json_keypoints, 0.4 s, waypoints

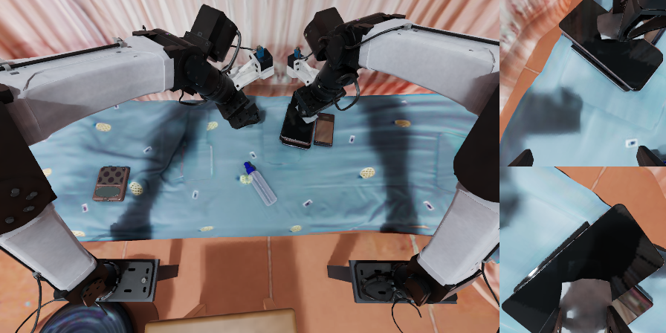R 405 -140 64, 16 11 -98, 53 -85 -1, 39. L 387 19 104, 24 -49 -84, -89 -46 1, 89. Camera 42 8 559, 38 1 -93, 1 -100 0
{"right": {"points": [386.0, -153.3, 182.0, 389.4, -115.6, 64.4, 420.6, -165.3, 64.0]}, "left": {"points": [357.9, 77.7, 204.4, 338.4, -6.3, 104.8, 434.9, 43.3, 103.3]}}

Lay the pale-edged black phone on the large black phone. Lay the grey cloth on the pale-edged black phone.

{"right": {"points": [388.0, -148.5, 163.3, 392.5, -112.4, 45.7, 421.5, -159.4, 45.3]}, "left": {"points": [359.0, 77.9, 201.8, 339.5, -5.6, 101.8, 436.0, 44.2, 100.3]}}
